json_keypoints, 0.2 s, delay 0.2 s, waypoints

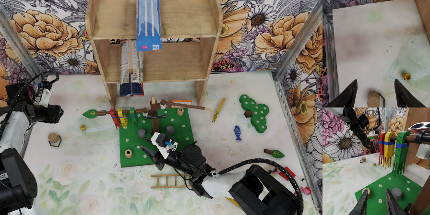R 327 55 151, 50 86 -6, 87 -50 1, 30. L 492 422 104, 55 -12 -82, -19 -98 1, 62. Camera -8 14 926, 53 -2 -85, -2 -100 1
{"right": {"points": [267.3, -48.9, 158.5, 305.3, 67.4, 150.7, 348.9, 42.3, 151.1]}, "left": {"points": [426.0, 436.2, 202.5, 484.6, 382.3, 103.8, 500.4, 462.4, 103.3]}}

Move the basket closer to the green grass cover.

{"right": {"points": [267.4, -48.4, 158.7, 305.5, 67.8, 150.9, 348.9, 42.9, 151.3]}, "left": {"points": [421.6, 434.9, 190.3, 435.6, 388.3, 73.1, 475.2, 460.9, 78.3]}}
